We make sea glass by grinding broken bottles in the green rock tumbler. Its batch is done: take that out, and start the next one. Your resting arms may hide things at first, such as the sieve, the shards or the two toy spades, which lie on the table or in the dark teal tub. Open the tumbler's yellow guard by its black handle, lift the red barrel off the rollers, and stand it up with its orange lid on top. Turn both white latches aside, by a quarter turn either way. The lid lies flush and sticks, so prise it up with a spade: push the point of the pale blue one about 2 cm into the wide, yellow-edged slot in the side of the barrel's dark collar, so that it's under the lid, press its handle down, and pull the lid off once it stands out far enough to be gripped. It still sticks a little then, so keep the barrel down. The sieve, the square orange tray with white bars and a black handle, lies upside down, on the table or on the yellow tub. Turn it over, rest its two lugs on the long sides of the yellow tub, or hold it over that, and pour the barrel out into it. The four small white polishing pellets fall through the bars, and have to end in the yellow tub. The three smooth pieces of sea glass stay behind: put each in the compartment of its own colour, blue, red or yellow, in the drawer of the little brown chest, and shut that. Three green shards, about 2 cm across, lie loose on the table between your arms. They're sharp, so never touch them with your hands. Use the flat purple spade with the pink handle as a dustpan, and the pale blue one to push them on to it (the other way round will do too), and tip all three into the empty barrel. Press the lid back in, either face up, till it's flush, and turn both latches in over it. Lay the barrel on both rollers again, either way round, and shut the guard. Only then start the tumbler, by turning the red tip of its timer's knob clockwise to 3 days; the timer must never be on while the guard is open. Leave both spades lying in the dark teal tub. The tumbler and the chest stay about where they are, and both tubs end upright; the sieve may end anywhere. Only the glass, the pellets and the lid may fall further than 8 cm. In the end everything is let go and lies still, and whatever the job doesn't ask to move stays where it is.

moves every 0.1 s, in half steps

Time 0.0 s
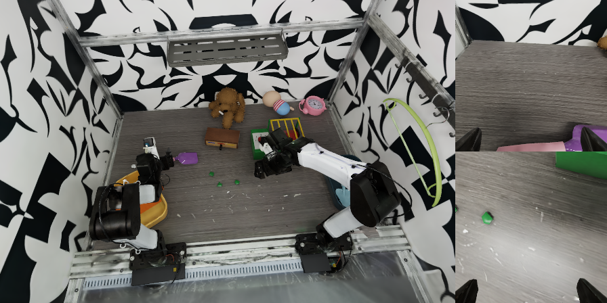C557 R537711365468593517590525536086 L426707388488535593599499513086

R515494511512506499493 L491486483492508503494
R529488520522510500493 L480472467481514509494
R546480531536516499487 L470454448473522514490
R553466542546520501490 L470448442469530516493
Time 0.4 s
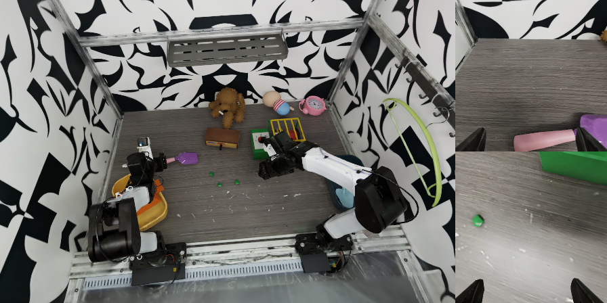C557 R542711366470592526592521534073 L421701383490540591599504510076

R556462552552522500485 L477470434459538517491
R556462556554522500490 L485500425451542517494
R556462560554522500486 L492516417447544514491
R556460560556522498490 L494514415449544514494
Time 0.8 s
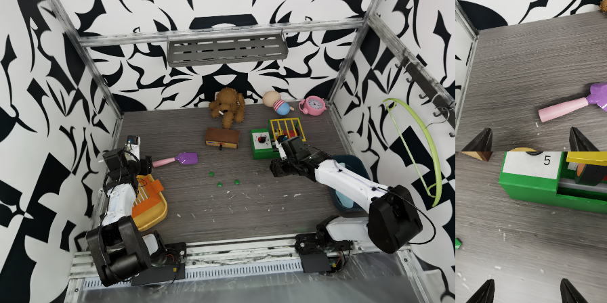C557 R552708371474583550595513527054 L413697374496557582599514495065

R556454562558520498486 L492506415451546513492
R554450562558520498490 L492502415455546513495
R556448562560520498486 L492506415455546513492
R556444562560520498490 L494514413453546511495
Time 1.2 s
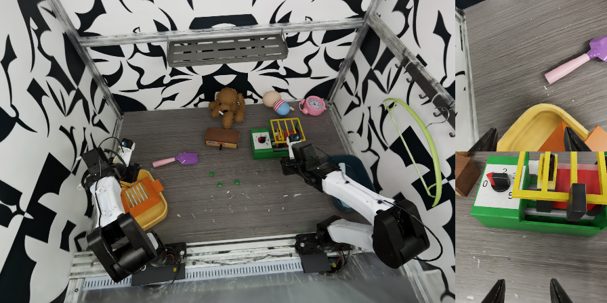C557 R561706378482569570598507519036 L407696363503574568595519475055

R552444558558520498487 L492514413453546511492
R548440558556518498492 L490508413455544511495
R529444544544512499500 L488506413457544511494
R516450531532506500500 L486506411457542513500
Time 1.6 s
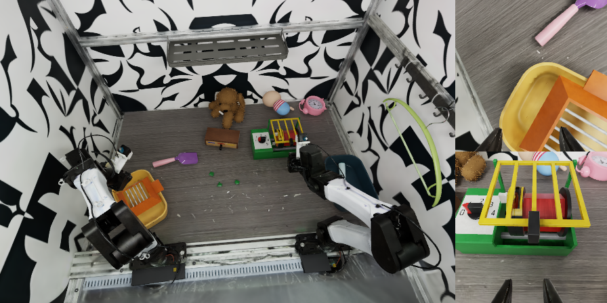C557 R568703383489555583599502511026 L401697353507586550587519455047

R504456522524502500500 L480508408455540513495
R503466514518502499500 L480510408455540513500
R503476510512502499500 L476512408455538513500
R504480506510500499500 L476512410455538513500
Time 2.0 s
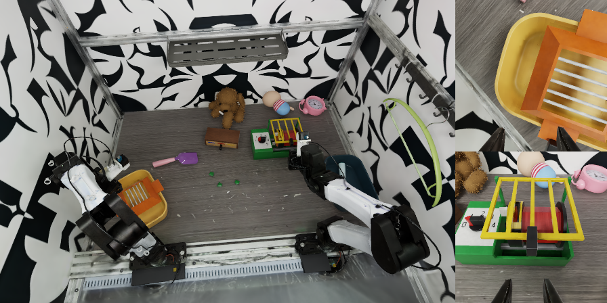C557 R568700385490550586599502511026 L396699342506595531576516437044

R502484506508500501500 L487506431465528510500
R502488504 L488506437467526508500
R500496502 L490506443472524506500
L486508445472520506500
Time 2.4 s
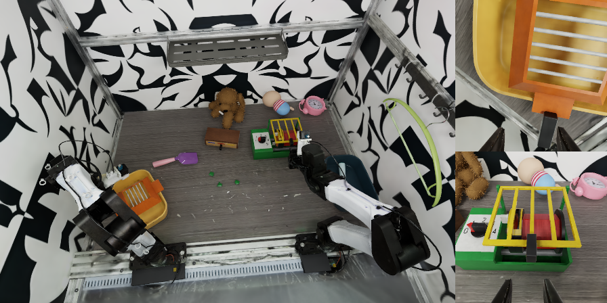C557 R568698385489547588599502511026 L392701335503599517567511427043

L489504453476516504500
L493502459480514503500
L495502462482512501500
L497502464484510499500
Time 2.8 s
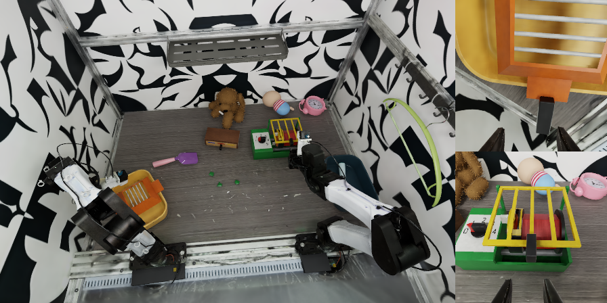C557 R568698385490547588599502511026 L389702331499600509562508422043

L500504466484508499500
L502504468484508497500
L504506468484508497500
L504506470484506495500
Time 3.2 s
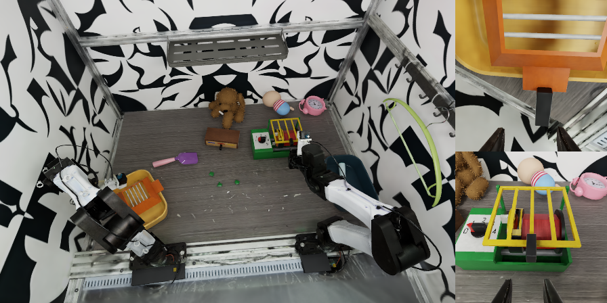C557 R568698385490547588599502511026 L388703328497600505558506419043

L508504474488504495500
L512504477490502493500
L513502481492500493500
L513502481492500493500
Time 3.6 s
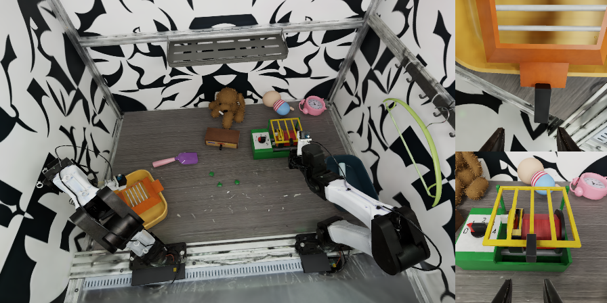C557 R568698385490547588599502511026 L387703327496600503557505418043

L515502483493500491500
L515502483493500491500
L515502483495500492500
L511502487494500494500
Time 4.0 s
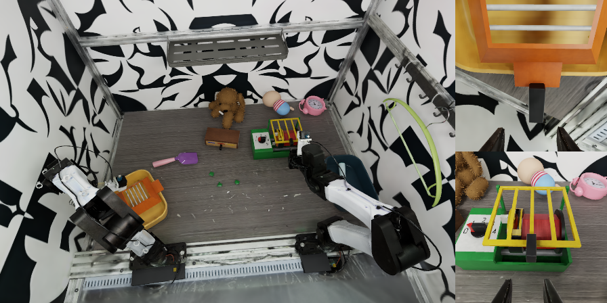C557 R568698385490547588599502511026 L388703326498600501557502418043

L509502493
L506500496
hold
hold
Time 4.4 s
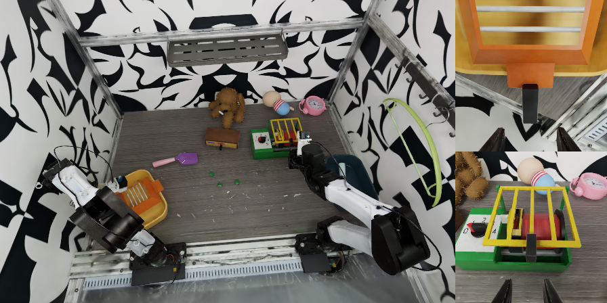C557 R568698385490547588599502511026 L389703325500600500557500418043

hold
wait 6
R501512518500502498500 L494524502
R501522536500504498500 L492548501
R501526546 L492562501
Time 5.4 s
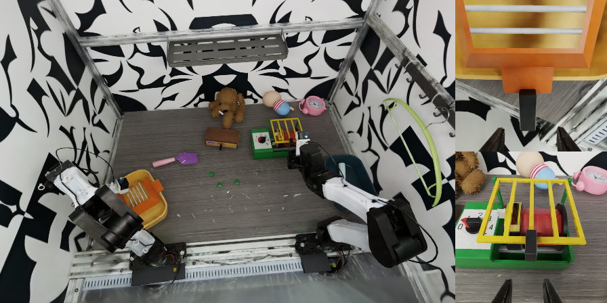C557 R568703387491551586599500510026 L390708324502600498557498418043

R500510552506504500500 L488560505
R496490556512502503500 L483550509506500506500
R492482560514500505500 L483548509505500508500
R490472551516498505495 L485534509506500506500
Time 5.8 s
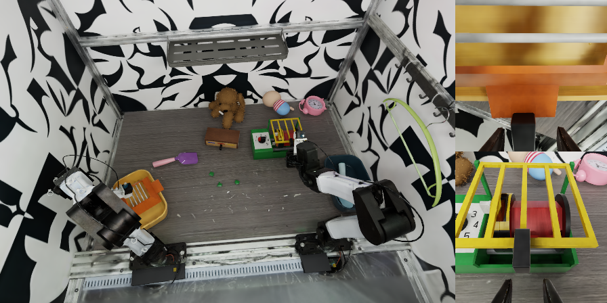C557 R569709392494553584600500507025 L390716324502600498557497418043

R489466537516496505495 L485518507506500506500
R488462527514496503495 L485506509506500506500
R488466523512496503495 L490504505
R490470521510498503495 L494502502
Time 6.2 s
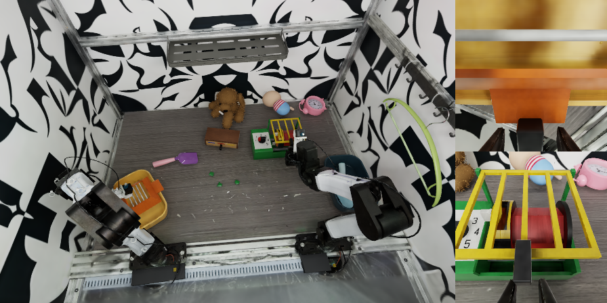C557 R568708393493551586600501508017 L388717325500600499557499418043

R493470520510498503495 L496502500
R495474518508498501495 L496502500
R495486510504498500495
R498498504502500500495
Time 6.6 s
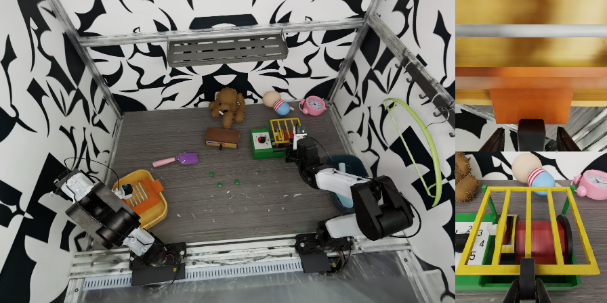C557 R568704396492548587600501509012 L388718325499600500557500418043

R500502502500500500495
R500502502500500500495
R500500500500500500495
R500478500496500500509
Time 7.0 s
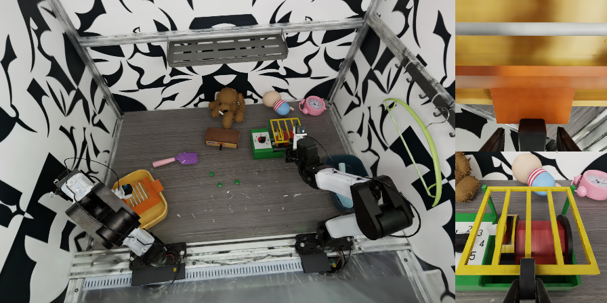C557 R568704396492548587600501509012 L388718325499600500557500418043

R500454502494500500500
R500432506492500499500
R499416510492500499500
R499406518496500502500
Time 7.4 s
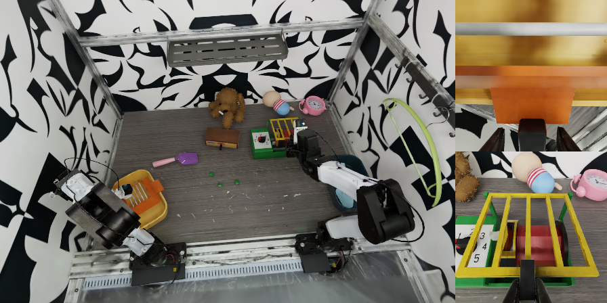C557 R567697398492554584600500509012 L388718325499600500557500418043

R498408522496500502500
R498420524492500499500
R498434524488500499500
R498448528484500499500
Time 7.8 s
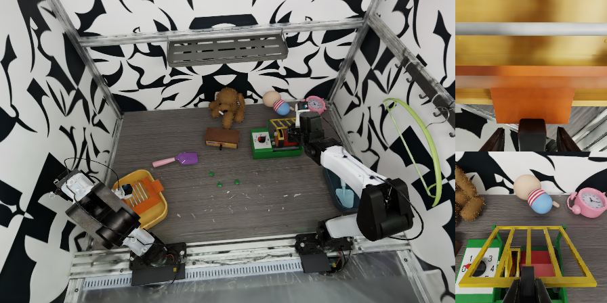C557 R567683404492555583600501508012 L388718325499600500557500418043

R498454530486500499500
R497456536486500499500
R497458540486498499500
R497462546486498499500
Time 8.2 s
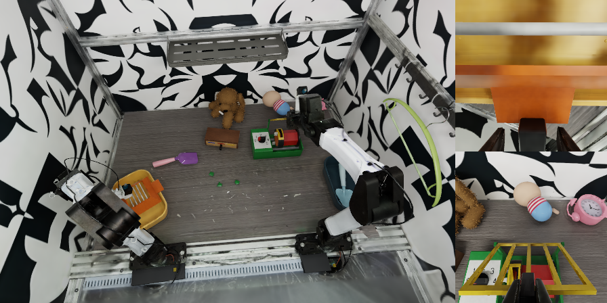C557 R566675413493560580600501508012 L388718325499600500557501418043

R497466548486498499500
R496472550486500499500
R496476550486500499500
R496484552486500499500
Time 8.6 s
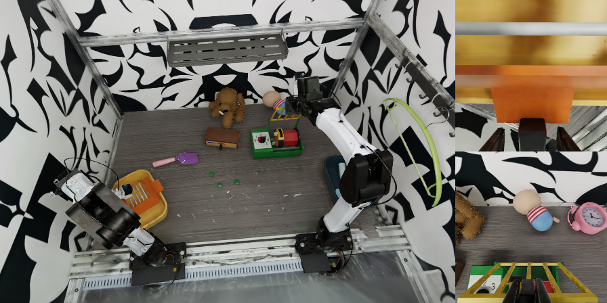C557 R565671424493564576600501508012 L388718325499600500557501418043

R496488554486500499500
R496494556488500499500
R496500556488500499500
R496506554486500499500
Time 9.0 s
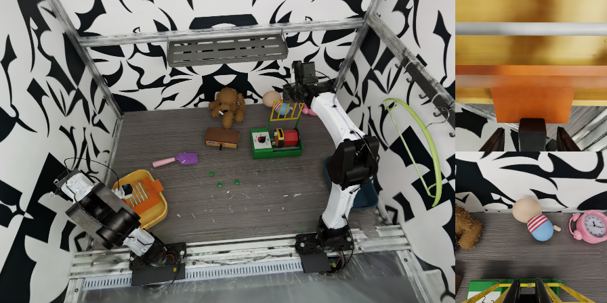C557 R564669435493568573600501508012 L388718325499600500557501418043

R496508552486500499500
R498508532490500499500
R499506508492500499500
R501502490
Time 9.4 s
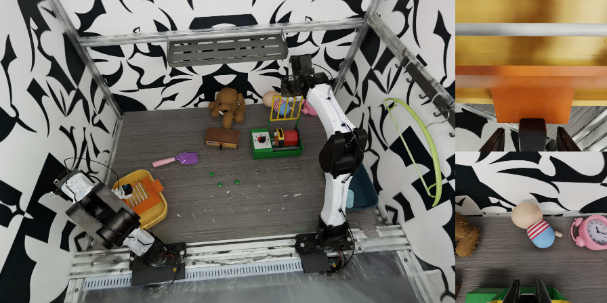C557 R564670442493571570600501508012 L388718325499600500557501418043

R501500488
R501502490
R501502490496500500521
R501502490496500500521
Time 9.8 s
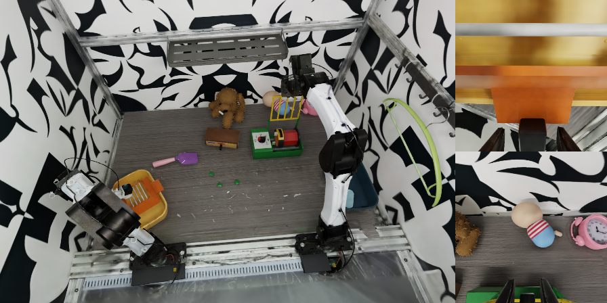C557 R564670442493571570600501508026 L388718325499600500557501418043

R501502492496500500511
R501502492
R500500496
hold
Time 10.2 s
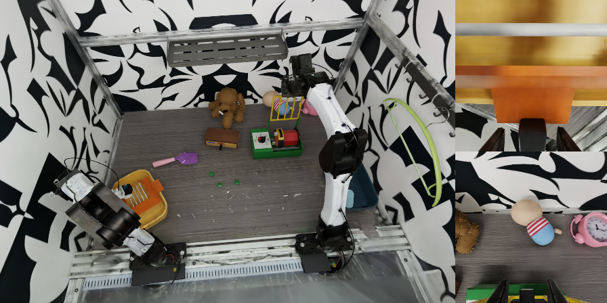C557 R564671441494572569600501508032 L388718325499600500557501418043

R501490486
R502480478
R502472472
R502470474
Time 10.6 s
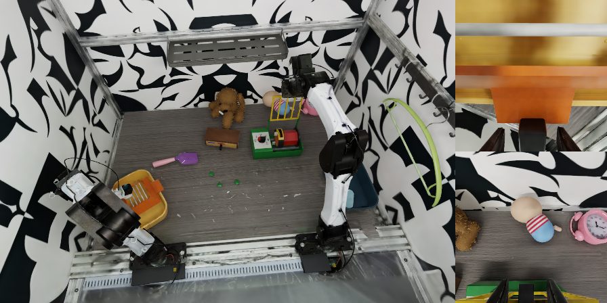C557 R564670440494573568600501508032 L388718325499600500557501418043

R502466474
R502470474
R502474476
R502474476
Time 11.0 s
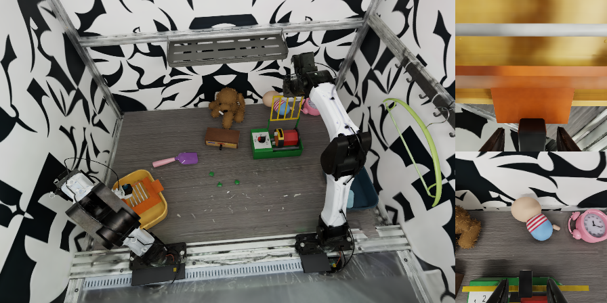C557 R565667438494573568600501508032 L388718325499600500557500418043

R502474476
R502474474
R502476478
R501480482
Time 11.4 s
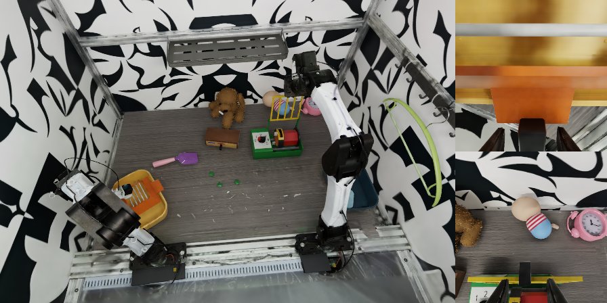C557 R565665436494573569600501508032 L388718325499600500557500418043

R501488486
R501492488
R501492488
R501492488
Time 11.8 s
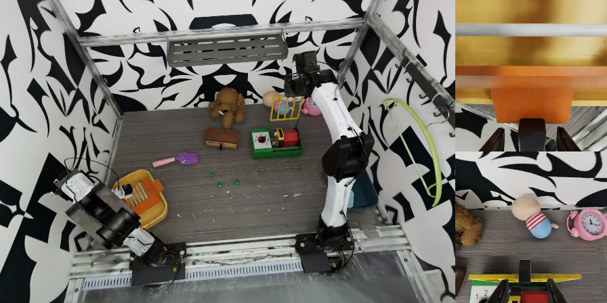C557 R565665435494573568600501508032 L388718325499600500557500418043

R501490490
R500492494
hold
hold
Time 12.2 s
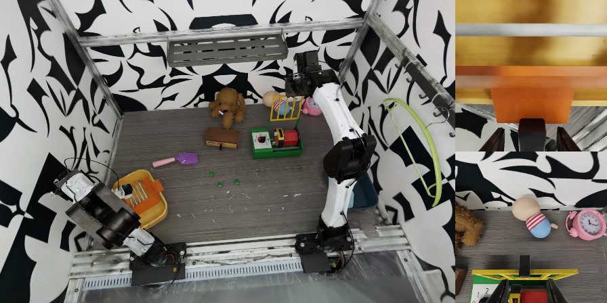C557 R566663434493572569600501508032 L388718325499600500557500418043

R500504502
hold
hold
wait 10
L500500500500500500460
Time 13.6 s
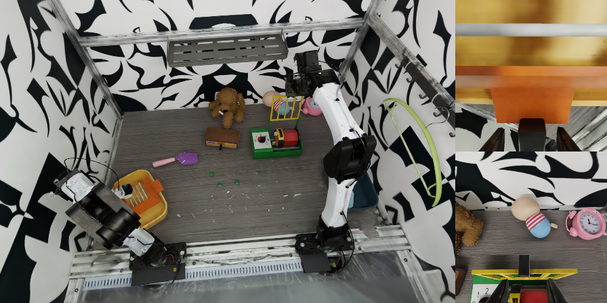C557 R566663434494572569600501508032 L388718325499600500557500418033

R498504502 L500500500500500500460
R498506500 L500500500500500500479
R498506500 L500500500500500500482
R500506500 L500500500500500500482
R500506500 L500500500500500500482
R500506500
R500506502
R500504500
R500504500
R500504500
R500504500
R500504502
R500504502
R500502502
hold
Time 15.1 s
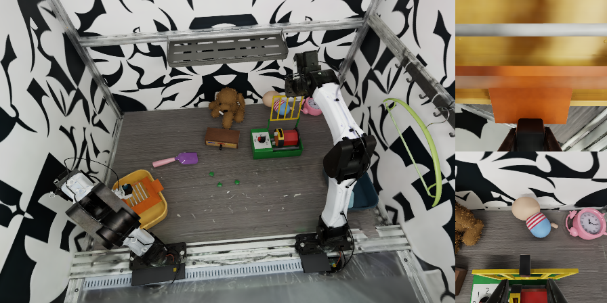C557 R565663434494572569600501508032 L388718325499600500557500418020

R489506481495494510500 L502472500
R479510462491490519500 L502444500
R466510437486486533500 L526432508501490488490
R458484419487484543500 L545432517503480480490
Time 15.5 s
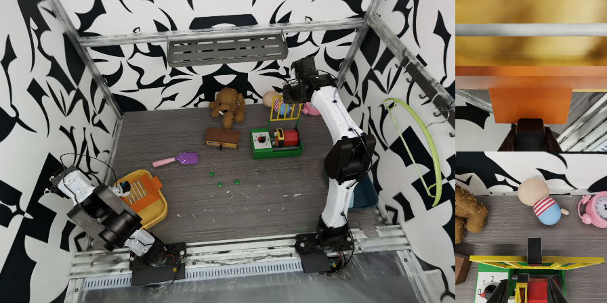C557 R563672429486578561599509510032 L389711325501600500559500419020

R452462412490482549500 L577450519502472466490
R448458410490480551500 L597464521503466458490
R448470412488480551500 L602466525503462454490
R450482412484480553500 L602464527505458454490
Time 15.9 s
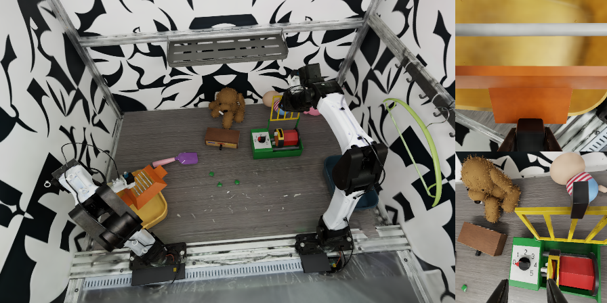C557 R555671416465577553593532516032 L401707328519598502568488428020

R450484414484480553500 L600462531505458454490
R450478414486480553500 L600460533507458454490
R448472414488480553505 L602460533507458452490
R448470414488480555505 L602462531505456452490
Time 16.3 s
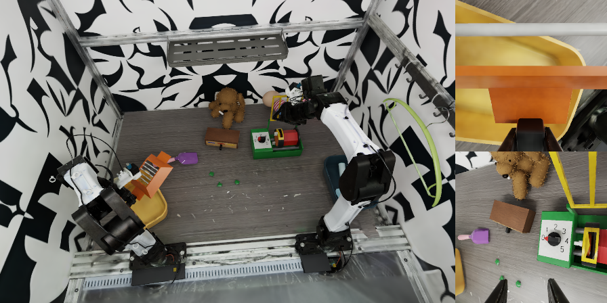C557 R548675403444573540583554518035 L414703332536593510577477441020

R448470414488478555500 L606466530504456448490
R450470414486478555500 L606466530504458448490
R450470414486478555500 L604466531504458448490
R450468414486478555500 L602464533506458448490
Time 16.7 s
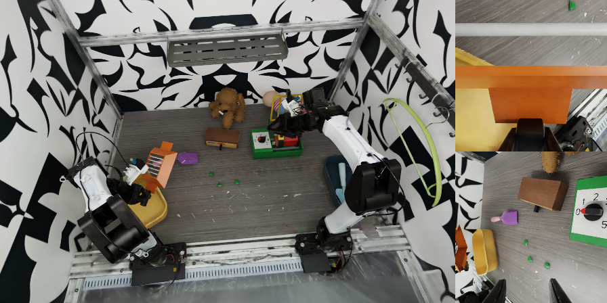C557 R542677391426561528566573516036 L429700334552583519580460456020

R450468414486478555500 L600462537506456448490
R450466414488478555500 L597462541508456448490
R450466414488478555500 L593460547508456448490
R446464412488476557500 L589460548510456449490
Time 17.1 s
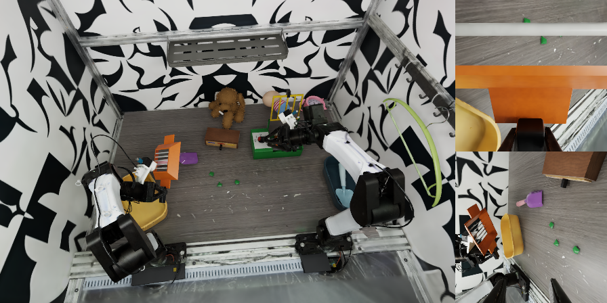C557 R535680378412545517547588510036 L444696336564571531577443471020

R446462412488476557500 L571462547509460455490
R450460414490476557500 L555462546509466461490
R459456429494480550505 L543464547509472465490
R468452446499482544505 L541466545510476469490
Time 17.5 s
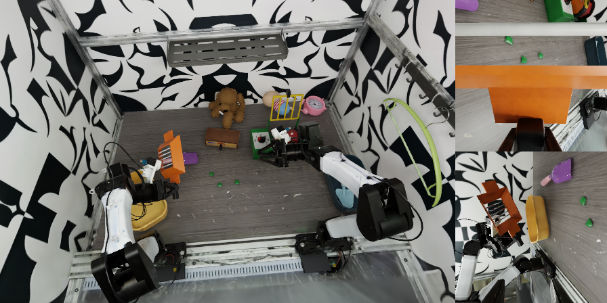C557 R528683366403525507525597502040 L454694339569560541570431483020

R473448456501484538500 L541468541510478471490
R475452456502484534500 L539464541512478473490
R479456456502484530500 L539462545512478473490
R481458459504486528500 L537460547514476473490
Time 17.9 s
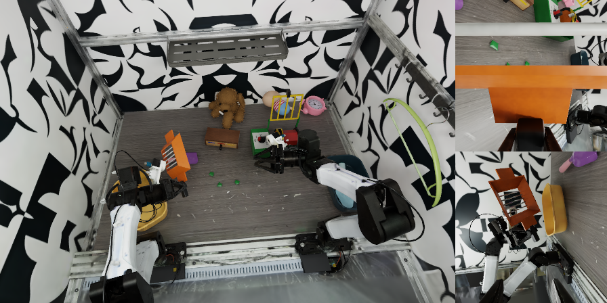C557 R524682360401512501512599497041 L462693340572551547562423490020

R485460463506488527500 L548454552514470469490
R485466463504488526500 L558448558517462465490
R490470475505490518500 L568440565519456461490
R495472484507492513500 L565428575519446455490
